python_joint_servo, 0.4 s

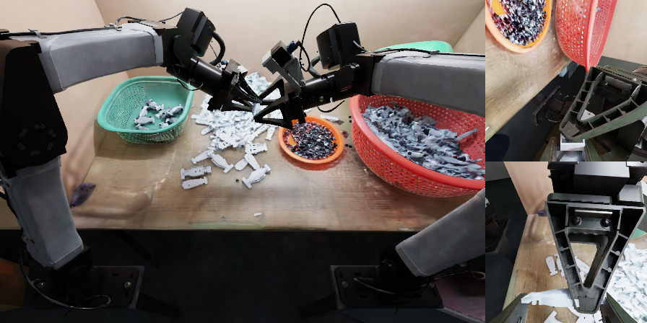R joints 19 91 67 -26 -59 -39, 311 -51 216, 3 92 -39, 99 -8 -10, 63. L joints -29 113 97 -43 60 -43, 328 -39 215, -20 -88 -43, 6 -45 89, 22. Camera -84 -11 549, 60 0 -80, 0 -100 0
right.servo_j([0.335, 1.593, 1.175, -0.447, -1.028, -0.681])
right.gripper.move(0.063)
left.servo_j([-0.508, 1.981, 1.694, -0.754, 1.051, -0.758])
left.gripper.move(0.022)

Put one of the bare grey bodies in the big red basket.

right.servo_j([0.343, 1.599, 1.169, -0.441, -1.036, -0.669])
right.gripper.move(0.055)
left.servo_j([-0.507, 1.972, 1.691, -0.753, 1.053, -0.757])
left.gripper.move(0.015)
